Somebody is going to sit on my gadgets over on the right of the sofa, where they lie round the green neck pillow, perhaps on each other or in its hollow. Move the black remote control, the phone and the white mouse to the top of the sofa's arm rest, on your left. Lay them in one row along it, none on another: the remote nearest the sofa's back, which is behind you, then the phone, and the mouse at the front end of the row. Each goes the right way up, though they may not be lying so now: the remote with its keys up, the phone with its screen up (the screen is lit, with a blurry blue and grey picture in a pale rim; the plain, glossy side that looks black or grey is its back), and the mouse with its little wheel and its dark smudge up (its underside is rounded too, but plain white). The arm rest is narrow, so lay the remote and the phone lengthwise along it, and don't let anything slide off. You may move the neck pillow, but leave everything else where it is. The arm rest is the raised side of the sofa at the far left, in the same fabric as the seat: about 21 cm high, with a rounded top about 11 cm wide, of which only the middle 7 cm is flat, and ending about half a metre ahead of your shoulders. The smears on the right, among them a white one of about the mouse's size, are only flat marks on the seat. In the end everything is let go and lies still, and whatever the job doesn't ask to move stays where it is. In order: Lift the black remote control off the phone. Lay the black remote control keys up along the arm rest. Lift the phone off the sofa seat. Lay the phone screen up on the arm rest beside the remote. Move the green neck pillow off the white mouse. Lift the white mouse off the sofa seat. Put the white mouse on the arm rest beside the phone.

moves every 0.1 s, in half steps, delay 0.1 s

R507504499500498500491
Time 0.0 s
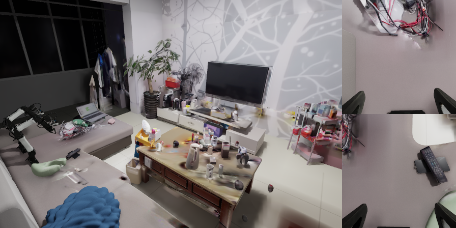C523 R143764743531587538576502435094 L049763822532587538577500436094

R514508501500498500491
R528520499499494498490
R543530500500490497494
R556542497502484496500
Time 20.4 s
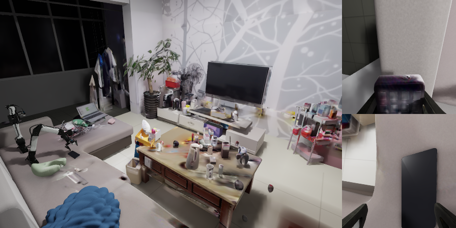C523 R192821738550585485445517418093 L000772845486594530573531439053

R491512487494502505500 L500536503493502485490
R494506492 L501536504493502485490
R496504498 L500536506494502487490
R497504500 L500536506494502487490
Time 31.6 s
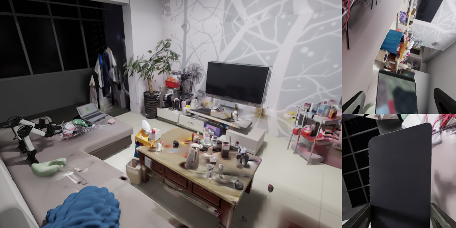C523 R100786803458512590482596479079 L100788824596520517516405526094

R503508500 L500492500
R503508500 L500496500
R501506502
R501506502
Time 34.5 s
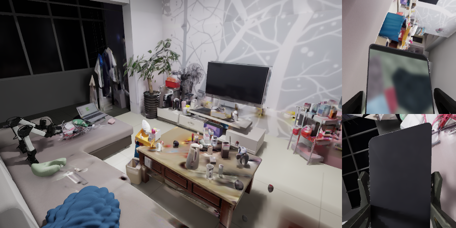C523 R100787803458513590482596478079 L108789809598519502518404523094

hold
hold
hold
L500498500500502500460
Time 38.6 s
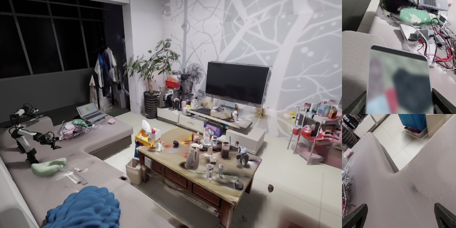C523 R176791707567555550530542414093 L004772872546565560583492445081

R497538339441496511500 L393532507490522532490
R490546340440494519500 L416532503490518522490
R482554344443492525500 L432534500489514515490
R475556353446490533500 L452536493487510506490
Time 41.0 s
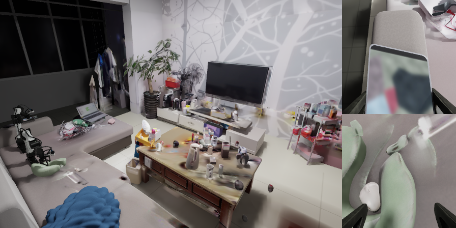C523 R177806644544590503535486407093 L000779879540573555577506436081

R504498502
R504498502
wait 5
R501504502 L501502502
R503508500501500502500 L500506503
R502518499503498503500 L498512504499500498490
R503526497504498505500 L498518504
R502532496505500506500 L497526505495500497490
R503534497506498508500 L495534507493500495490
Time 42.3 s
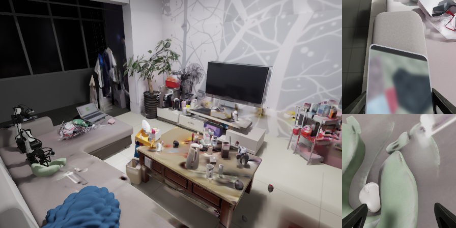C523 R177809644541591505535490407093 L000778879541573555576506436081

R503538495506498508500 L495540510492500497490
R502540496506498508500 L497540508492500497490
R499542496508498509500 L495534507495500497490
R499542496508498509500 L494532505495498497490
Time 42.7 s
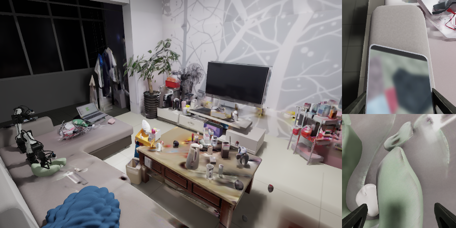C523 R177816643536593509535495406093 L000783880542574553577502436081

R499536496506498508500 L497530505495498497490
R496530498505498506500 L497532505495500497490
R497522500 L497532505495500497490
R497516500503498503500 L497530505495500497490
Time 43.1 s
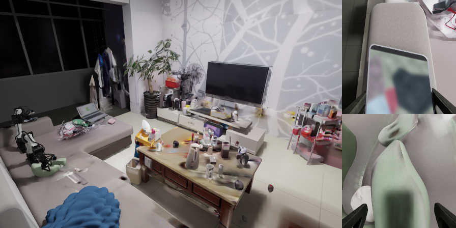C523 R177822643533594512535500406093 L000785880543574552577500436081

R497514500 L498524504
R497512500 L498518504
R497508500 L498516501
R499506498 L498514501
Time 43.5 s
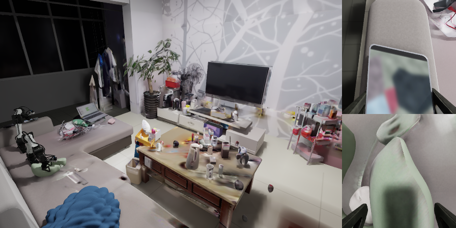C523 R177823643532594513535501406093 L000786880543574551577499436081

R499506498 L498514501
R497506500 L498514501
R497506500 L498514501
R497504500 L498512501
R497506500 L497506503
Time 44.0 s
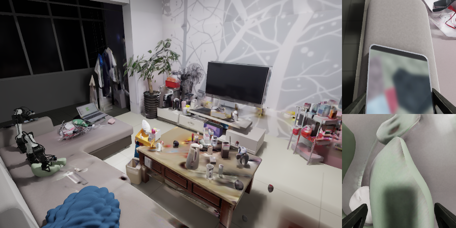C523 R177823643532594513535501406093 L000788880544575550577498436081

R496506501
R497504503
R497504503
R497504503
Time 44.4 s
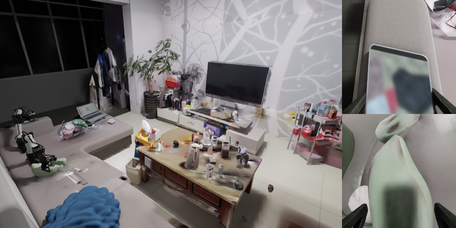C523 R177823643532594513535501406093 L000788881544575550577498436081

R497504503
R497504503
R497504503501500502460 L500498500500500500514
R498502501501500502460 L500498500500500500514
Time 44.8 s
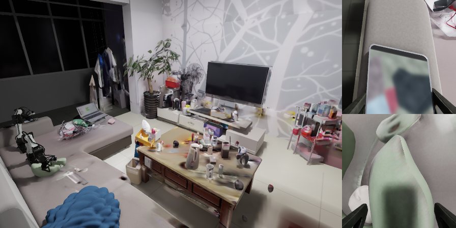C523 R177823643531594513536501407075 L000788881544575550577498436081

R500502500501500502460 L500498500500500500513
R500502500501502502460
R500500500500502500460
R500500500500502500460
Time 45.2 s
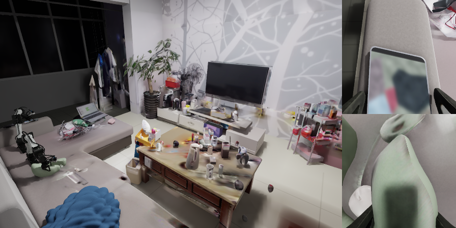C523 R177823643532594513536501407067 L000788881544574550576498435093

R500496500 L497496500
R500492500 L497494500500498503500
R500482500 L499486498503498503500
R502472499 L499482496504498505500
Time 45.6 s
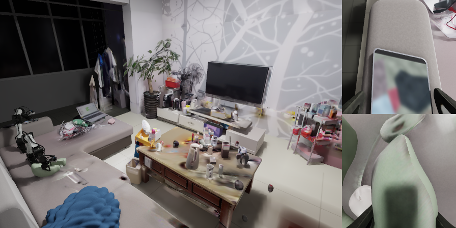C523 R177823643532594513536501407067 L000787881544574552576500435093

R502458499497500497490 L500466497508498506500
R502442499 L500450497511498509500
R502424499496500495490 L502428493516498513500
R500408500495500494490 L504408489520498514500
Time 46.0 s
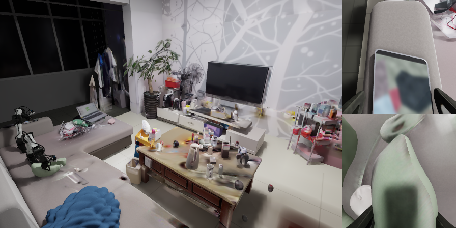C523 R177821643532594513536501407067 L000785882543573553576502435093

R498398507495502494490 L515400477523498515500
R496388514495504494490 L525390468526498518500
R501384528495506491490 L540392455524498516500
R501382538495512491490 L548406448523498515500
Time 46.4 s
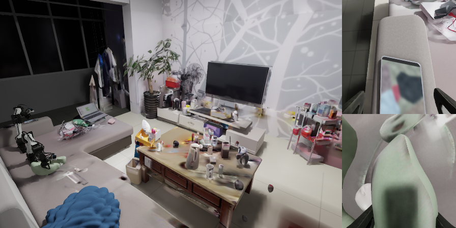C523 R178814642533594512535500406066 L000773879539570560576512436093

R507390560495516491490 L566432441515498511500
R513400573495520491490 L580452440511498509500
R519414587496528493490 L596470431505498506500
R520428591498534494490 L604482424502496506500
